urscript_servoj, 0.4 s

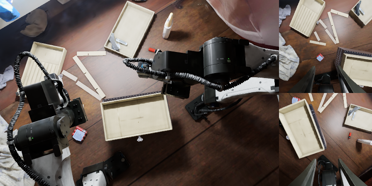R joints 54 63 76 -86 4 8, 124 -94 234, 22 20 -95, 72 -69 2, 53. L joints -17 67 72 -78 -1 -1, 217 187 213, 30 -8 -95, -27 -96 -1, 55. Camera 46 56 856, 15 -10 -98, -56 -83 0
servoj([0.9497, 1.1064, 1.3315, -1.4944, 0.0642, 0.1352]) # right
rq_move(112) # right
servoj([-0.2929, 1.1608, 1.2629, -1.3605, -0.0115, -0.0163]) # left
rq_move(107) # left

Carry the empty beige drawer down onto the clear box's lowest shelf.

servoj([1.2124, 1.1783, 1.2984, -1.4553, 0.1070, 0.3008]) # right
rq_move(132) # right
servoj([-0.4170, 1.1324, 1.1961, -1.3333, -0.0368, -0.0985]) # left
rq_move(125) # left
